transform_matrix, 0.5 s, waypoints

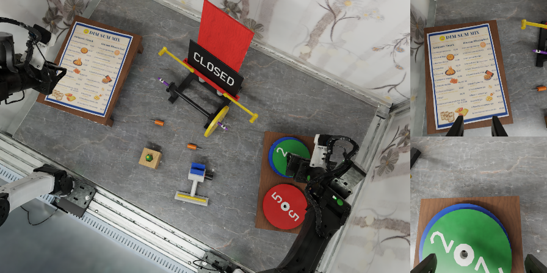R 419 -331 139, 50 31 -81, 34 -93 -15, 88. L 299 371 292, 57 1 -82, 2 -100 0, 29. Camera 203 -118 1022, 16 9 -98, 46 -89 -1
right matrix: 0.796 0.344 0.498 0.419 0.206 -0.928 0.312 -0.331 0.570 -0.145 -0.809 0.139; gripper: 0.088
left matrix: 0.821 0.022 0.571 0.299 0.017 -1.000 0.013 0.371 0.571 -0.001 -0.821 0.292; gripper: 0.029

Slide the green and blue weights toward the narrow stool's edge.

right matrix: 0.794 0.344 0.501 0.418 0.209 -0.929 0.306 -0.330 0.570 -0.138 -0.810 0.119; gripper: 0.089
left matrix: 0.820 0.022 0.571 0.299 0.017 -1.000 0.013 0.371 0.571 -0.001 -0.821 0.293; gripper: 0.030
